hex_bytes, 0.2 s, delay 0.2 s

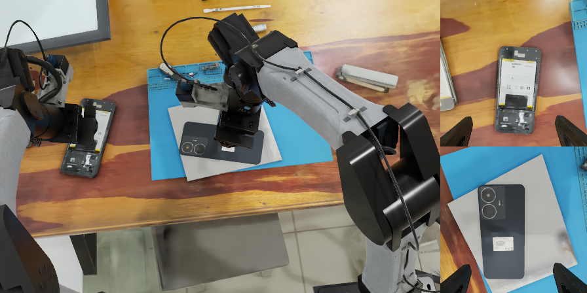R -24 769 346, -28 96 3, 16 2 99, 90. L -323 752 338, 3 94 35, 100 1 -10, 92. Camera 845, -5 93 36, 100 6 0

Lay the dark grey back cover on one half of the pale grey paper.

7FE7FE80F8047F480003F8027FC8057F48117F6000
